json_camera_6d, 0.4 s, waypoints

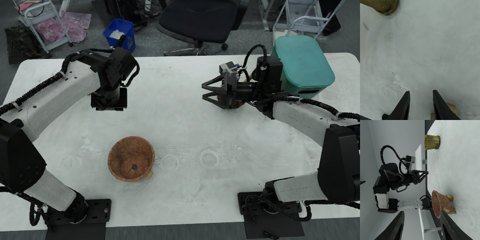R 81 -89 637, -98 -3 17, 14 49 86, 53. L -234 -44 690, -27 28 92, 96 1 28, 33. Camera 728, 1 -47 -89
{"right": {"position": [0.081, -0.089, 0.637], "rotation": [0.110, -0.872, 0.477, 0.138, 0.488, 0.862], "gripper": 0.053}, "left": {"position": [-0.234, -0.044, 0.690], "rotation": [-0.075, -0.960, 0.269, 0.959, 0.005, 0.284], "gripper": 0.033}}

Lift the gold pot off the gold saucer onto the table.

{"right": {"position": [0.081, -0.089, 0.637], "rotation": [0.110, -0.872, 0.477, 0.138, 0.489, 0.861], "gripper": 0.052}, "left": {"position": [-0.321, -0.180, 0.762], "rotation": [-0.089, -0.969, 0.230, 0.990, -0.061, 0.125], "gripper": 0.034}}
